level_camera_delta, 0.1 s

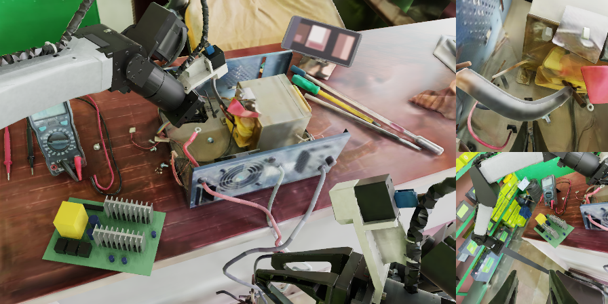R 86 335 112, -82 36 44, 57 53 63, 34. L 9 513 466, 60 77 23, 53 -17 -83, 7. Camera 573, 10 80 60, 99 -12 0

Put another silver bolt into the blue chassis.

R500500500500500500501 L505516490495505499496
